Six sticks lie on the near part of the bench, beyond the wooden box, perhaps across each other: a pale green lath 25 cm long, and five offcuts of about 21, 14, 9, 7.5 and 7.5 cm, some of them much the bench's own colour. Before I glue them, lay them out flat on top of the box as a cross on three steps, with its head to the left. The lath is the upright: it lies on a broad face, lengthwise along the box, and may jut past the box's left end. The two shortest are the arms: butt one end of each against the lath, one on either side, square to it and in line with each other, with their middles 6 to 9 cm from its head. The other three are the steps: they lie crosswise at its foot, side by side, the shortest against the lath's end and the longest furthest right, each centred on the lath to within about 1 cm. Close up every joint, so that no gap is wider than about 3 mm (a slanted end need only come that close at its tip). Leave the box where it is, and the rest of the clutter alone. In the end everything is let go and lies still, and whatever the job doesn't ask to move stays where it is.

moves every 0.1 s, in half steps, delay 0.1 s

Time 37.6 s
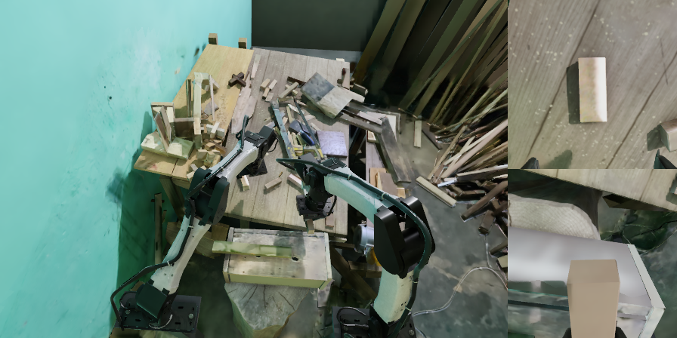C556 R546720346497600497600503505021 L497743411486596526596506529066

R487476451510516499490
R489482453510518499490
R488490445510520497490
R486494429507520495490
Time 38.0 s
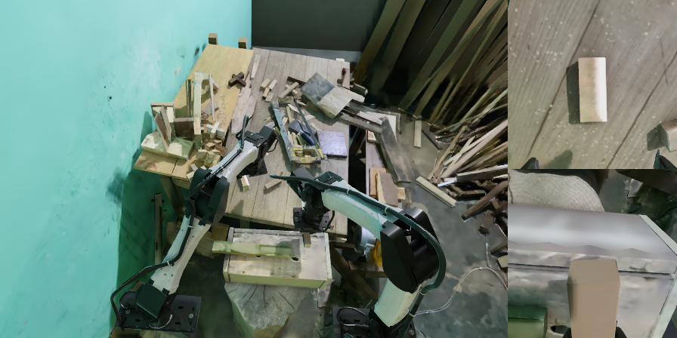C556 R542720336498600497600502498021 L497743411486596526596506529066

R487490451510516497490
R496504474510516499490
R503518490510514499490
R506524487508510499490
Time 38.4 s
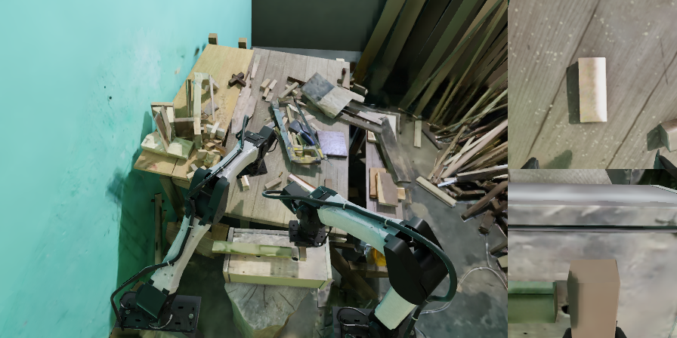C556 R539722327499600498600500492021 L497743411486596526596506529066

R504520487508506499490
R505514491506504497490
R505506495506502497490
R504506501508502499490
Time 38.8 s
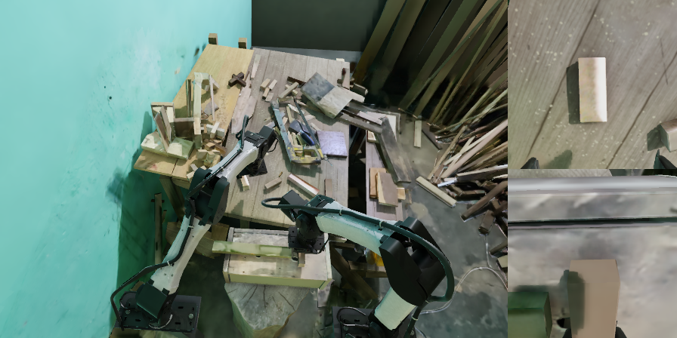C556 R538727325499600498599500489021 L497743411486596526596506529066

R506510501506502497490
R508512501506500497490
R508514501506500497490
R510516499503500495490
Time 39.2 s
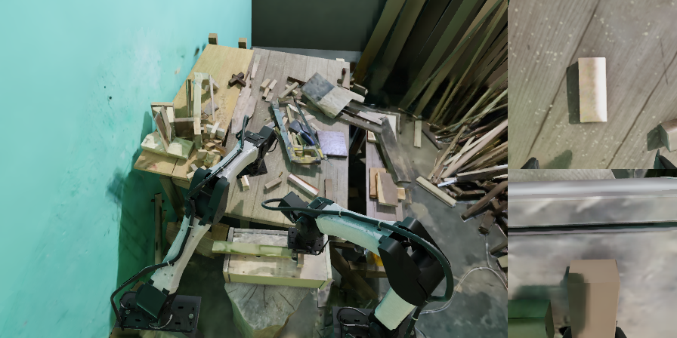C556 R538728325498600500599502488021 L497743411486596526596506529066

R510512499503500495490
R508506501503500495490
R508502501503500495490
R508500501503500495490
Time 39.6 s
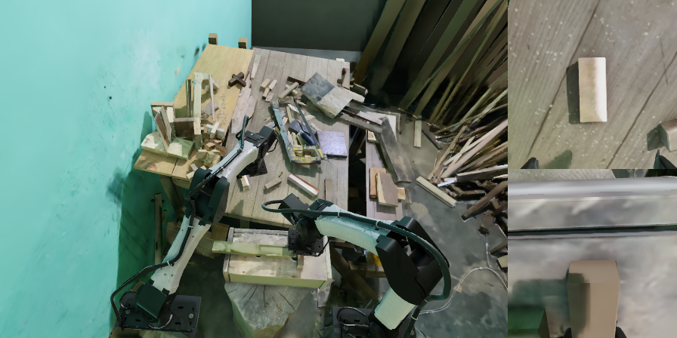C556 R538730325498600500599502488021 L497743411486596526596506529066

R506500501503500495490
R506500501505498495490
R506500501
R506500501
R503496504
R500496502
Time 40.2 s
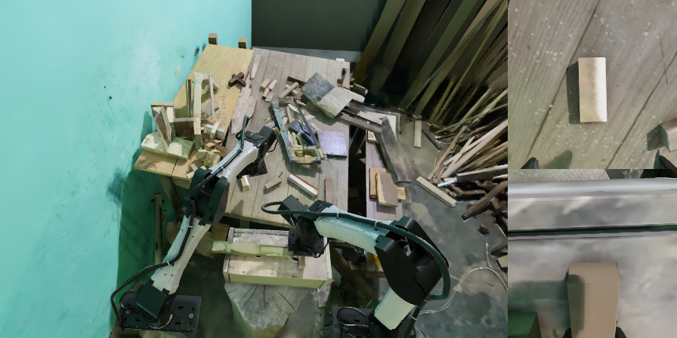C556 R539731325501600501599499488021 L497743411486596526596506529066

R498496502
R498496500
R498496500
R498496500
R498496500
R498496500
hold
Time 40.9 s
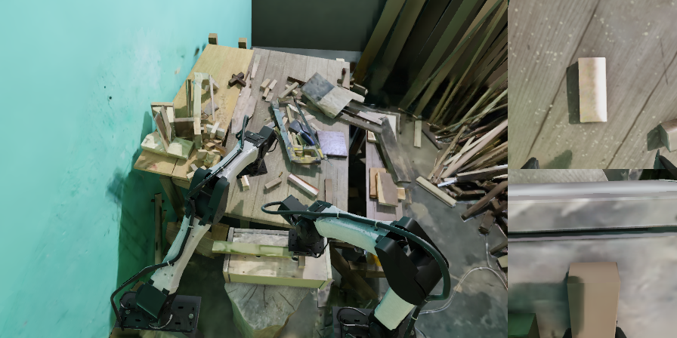C556 R539731325501600501599499488021 L497743411486596526596506529066

hold
hold
hold
R500500500498500500514
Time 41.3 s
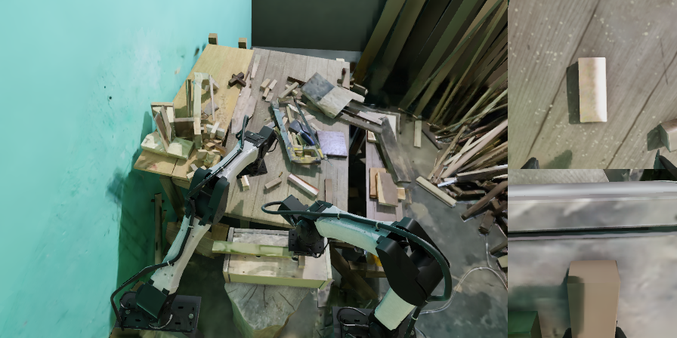C556 R539730325501600502599499488021 L497743411486596526596506529066

R500500500498500500509
R500500500498500500505
hold
hold
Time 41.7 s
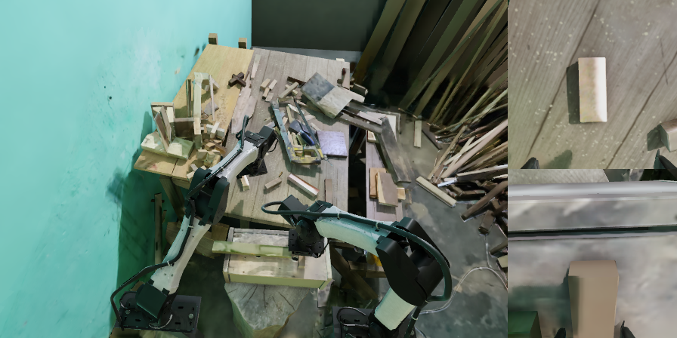C556 R539730325501600502599499488029 L497743411486596526596506529066

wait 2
R498474500
R500450500
R498422531505494505500
R496404559510486511500
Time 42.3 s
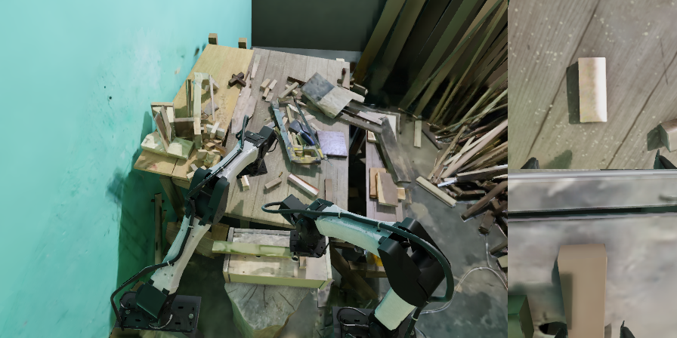C556 R540727323503600498599497489029 L497743411486596526596506529066

R502428585512476512500
R511462593512470512500
R517486591507464509500
R512502559501470504500
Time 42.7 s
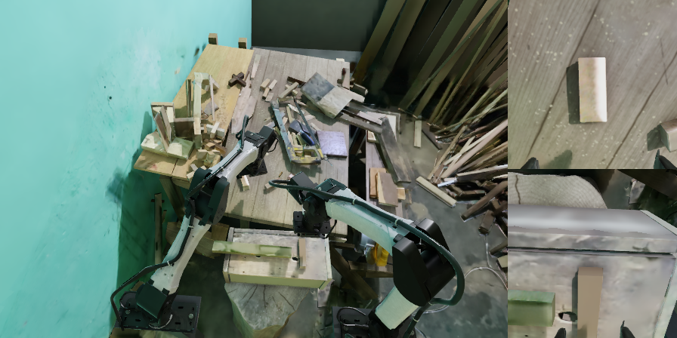C556 R542716335497600505600503497029 L497743411486596526596506529066

R510508559501468504508
R512506569503468504508
R517504589505466505500
R519510592507462505509
